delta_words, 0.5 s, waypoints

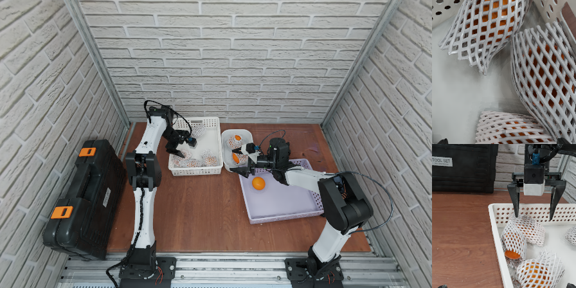R 78 714 493, -97 17 18, 16 -12 98, 80. L -143 791 609, 46 89 1, -38 20 -90, 76. Camera 897, 0 78 63, 100 0 0

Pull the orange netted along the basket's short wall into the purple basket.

R left 1 up 4 tipaway 1 ccw 1 open 1 L up 18 near 29 tipnear 2 cw 5 tipleft 1 open 1
